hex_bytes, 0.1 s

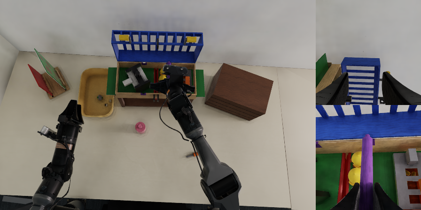R 73 766 322, -7 74 67, 99 12 -3, 15. L -257 697 199, 11 5 99, 1 -100 5, 37. Camera 1002, 3 96 28, 100 -3 0

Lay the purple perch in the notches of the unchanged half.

7DB80381D800800800FFF8008008008008008009CF
